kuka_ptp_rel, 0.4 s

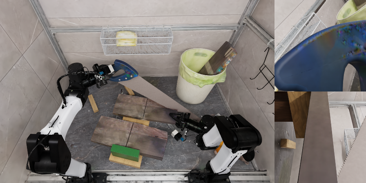R joints 5 99 12 88 -56 -90, 294 -142 150, 49 87 0, 1 0 100, 19. L joints -2 84 70 12 51 45, 420 157 392, 60 -80 -2, -59 -43 -69, 27. Camera -134 34 876, 64 1 -77, 0 -100 -2

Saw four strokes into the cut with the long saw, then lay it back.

R: GRIP(0.0)
L: PTP_REL {A1 0.03, A2 0.20, A3 0.33, A4 -0.45, A5 0.10, A6 0.10}
L: GRIP(0.0)
